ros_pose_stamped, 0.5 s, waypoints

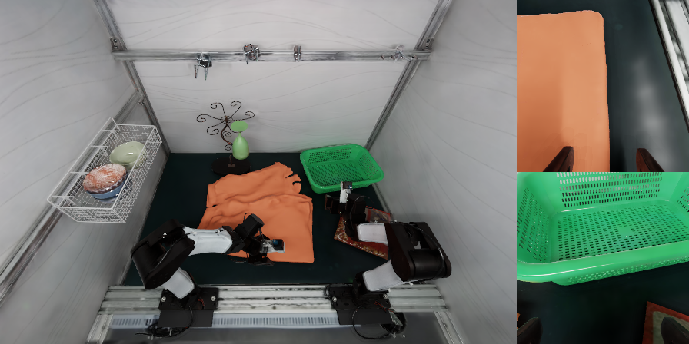R 383 -305 88, 89 -4 -45, -5 -100 1, 94. L 138 7 40, -10 -68 -72, -99 14 1, 51. Camera -152 63 881, 66 -1 -75, -1 -100 0
right_pose: {position: {x: 0.3831, y: -0.3045, z: 0.0879}, orientation: {x: 0.852, y: -0.018, z: 0.523, w: 0.014}}
right_gripper: {position: 0.0938}
left_pose: {position: {x: 0.1379, y: 0.0066, z: 0.0401}, orientation: {x: 0.612, y: -0.698, z: 0.240, w: 0.285}}
left_gripper: {position: 0.0506}

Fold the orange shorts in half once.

left_pose: {position: {x: 0.1368, y: 0.0085, z: 0.0211}, orientation: {x: 0.615, y: -0.694, z: 0.242, w: 0.286}}
left_gripper: {position: 0.0500}
